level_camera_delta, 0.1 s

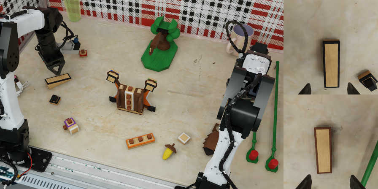R 344 875 711, 5 97 25, 100 -4 -4, 53. L -327 876 856, 0 100 1, 53 1 -85, 53. Camera 952, 0 77 64, 100 0 0

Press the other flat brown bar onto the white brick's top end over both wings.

R492504503501496504501 L501501497499501500501
